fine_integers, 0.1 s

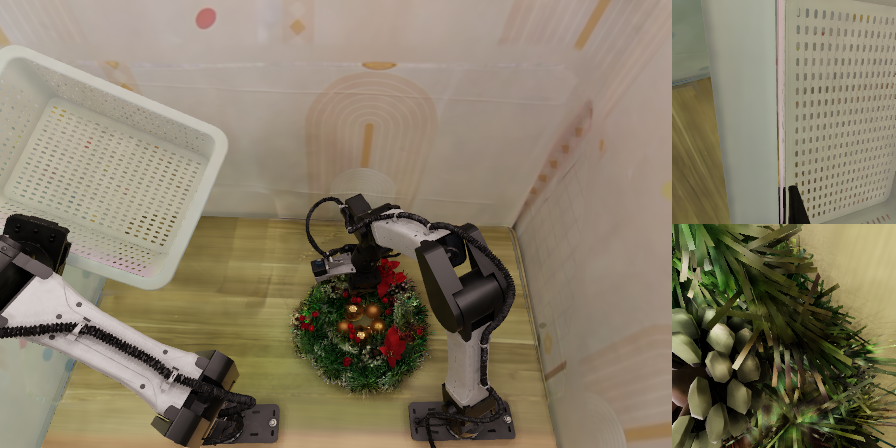R 298 -23 26, -9 27 -96, 98 20 -3, 59. L 193 415 408, 75 23 -63, 66 -40 64, 2. Camera -122 9 909, 55 0 -83, -1 -100 -1
29816,-2314,2643,-18292,-22365,-2270,5873,19259,41464,40831,21098,15258,11789,244

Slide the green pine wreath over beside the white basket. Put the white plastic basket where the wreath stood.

29827,-2314,2650,-18283,-22382,-2276,4152,19497,40502,43016,20562,14578,12429,0
